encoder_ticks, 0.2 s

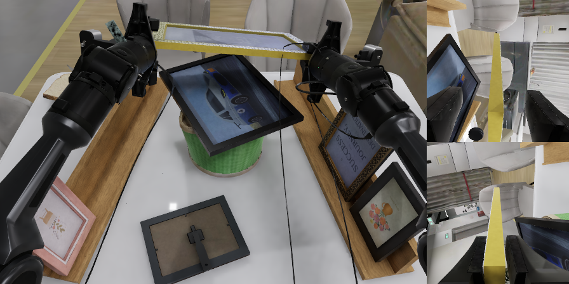R joints 11 109 -105 -9 18 109, 586 -190 327, 94 13 -32, -34 12 -93, 14. L joints -22 109 -116 25 36 -112, 542 123 379, 93 -10 -36, 34 -14 93, 59. Camera 3 6 706, 67 1 -75, 0 -100 -1
2177,3286,852,1946,2253,3290,14,1797,3285,726,2337,2461,772,59

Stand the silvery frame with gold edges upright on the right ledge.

2174,3284,845,1925,2255,3300,1,1805,3186,832,2342,2445,764,60
